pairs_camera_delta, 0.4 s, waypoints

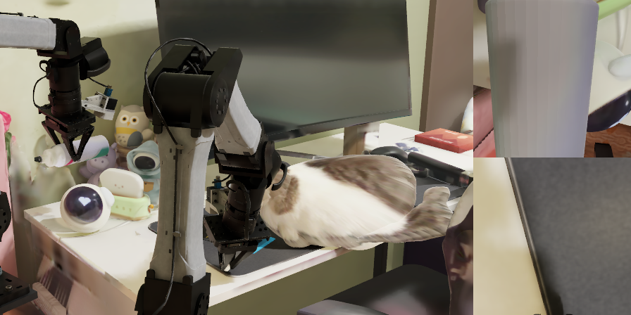R -16 187 1236, -20 80 57, 91 -6 40, 15. L -333 -13 1389, -6 86 51, 74 38 -55, 40. Camera 578, 0 -95 -30

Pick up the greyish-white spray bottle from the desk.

R: position x=+8 y=-23 z=+13 rotation rx=-7.6 ry=-1.6 rz=-9.8 grip=-6 | L: position x=+35 y=+16 z=-52 rotation rx=+1.1 ry=-18.0 rz=-4.8 grip=-5
